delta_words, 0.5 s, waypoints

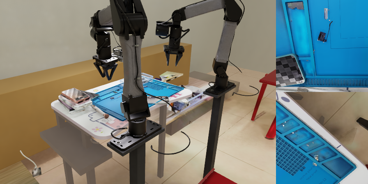R 181 345 1206, -5 99 10, 100 5 -2, 41. L -142 343 997, 1 99 12, 69 8 -72, 39. Camera 473, 0 39 92, 100 0 0

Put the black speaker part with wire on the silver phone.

R left 8 down 30 near 28 tipnear 5 cw 10 tipright 2 close 1 L right 12 down 31 away 16 tipnear 5 cw 17 tipleft 2 close 1
